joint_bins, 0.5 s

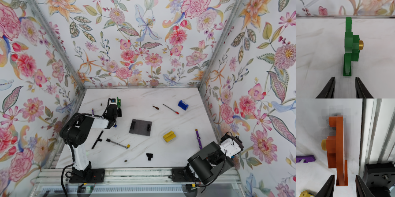R joints -62 75 40 -65 -5 33, 82 -429 59, 0 18 -98, -100 9 1, 35. L joints -20 112 49 29 -19 -12, 469 192 55, 85 3 -52, 3 -100 -1, 34. Camera -120 -61 901, 64 0 -77, -1 -100 0

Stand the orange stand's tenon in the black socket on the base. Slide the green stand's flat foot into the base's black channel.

129 128 127 129 129 130 94 131 144 139 134 131 129 95
